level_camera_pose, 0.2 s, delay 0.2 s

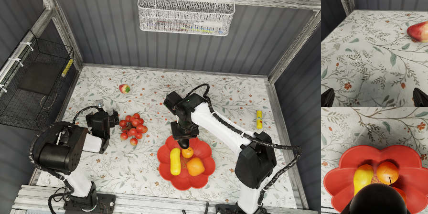R 101 774 340, 0 100 -1, 99 0 13, 44. L -277 847 500, -24 42 87, 97 10 21, 96. Camera 905, 1 84 54, 100 -1 0
R525694335500600499599500513044 L431712375476542587597510521096

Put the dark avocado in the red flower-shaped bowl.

R526699335501600500599500513038
